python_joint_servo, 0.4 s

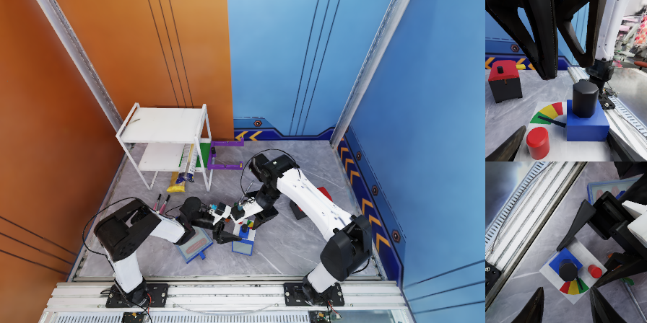R joints 33 91 87 -87 -30 -91, 183 -87 208, -27 42 -87, 84 55 0, 45. L joints -41 107 33 70 62 -2, 187 -54 141, -21 -98 -5, -97 21 9, 76. Camera -125 -63 879, 64 0 -76, -1 -100 -1
right.servo_j([0.572, 1.593, 1.524, -1.518, -0.532, -1.592])
right.gripper.move(0.045)
left.servo_j([-0.719, 1.864, 0.578, 1.221, 1.077, -0.043])
left.gripper.move(0.076)

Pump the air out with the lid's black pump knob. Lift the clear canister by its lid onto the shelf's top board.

right.servo_j([0.572, 1.594, 1.524, -1.518, -0.535, -1.592])
right.gripper.move(0.046)
left.servo_j([-0.720, 1.865, 0.587, 1.293, 1.071, -0.029])
left.gripper.move(0.034)
